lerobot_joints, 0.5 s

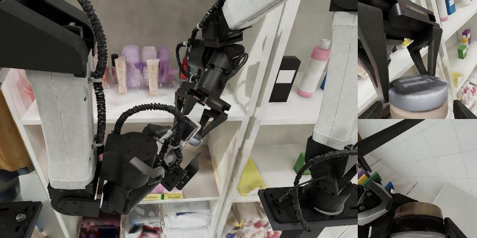R joints 33 103 62 -62 -42 14, 156 -76 79, -50 48 -72, 6 -81 -58, 60. L joints -90 122 26 83 -51 12, 130 -58 64, 78 -61 -14, -62 -69 -37, 80. Camera -256 4 421, 79 -11 -60, -10 -99 5
{"right_j1.pos": 32.6, "right_j2.pos": 102.7, "right_j3.pos": 62.0, "right_j4.pos": -62.3, "right_j5.pos": -42.2, "right_j6.pos": 14.1, "right_grip.pos": 64, "left_j1.pos": -90.1, "left_j2.pos": 121.8, "left_j3.pos": 25.7, "left_j4.pos": 83.0, "left_j5.pos": -51.1, "left_j6.pos": 11.9, "left_grip.pos": 85}

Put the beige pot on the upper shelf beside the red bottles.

{"right_j1.pos": 32.6, "right_j2.pos": 102.7, "right_j3.pos": 62.0, "right_j4.pos": -62.3, "right_j5.pos": -42.2, "right_j6.pos": 14.1, "right_grip.pos": 61, "left_j1.pos": -89.3, "left_j2.pos": 122.9, "left_j3.pos": 26.2, "left_j4.pos": 84.4, "left_j5.pos": -49.8, "left_j6.pos": 12.6, "left_grip.pos": 85}
